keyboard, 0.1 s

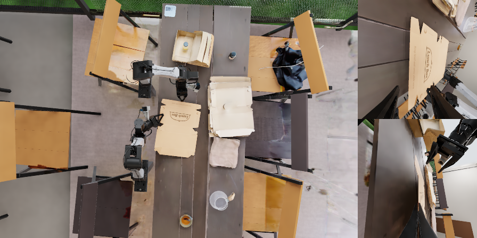R -101 1921 87, 78 29 55, 41 -91 -10, 1. L 26 1891 204, 2 76 -65, 8 -65 -76, 60. Camera 1987, 0 100 3, 100 0 0

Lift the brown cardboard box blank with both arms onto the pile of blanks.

R> x1
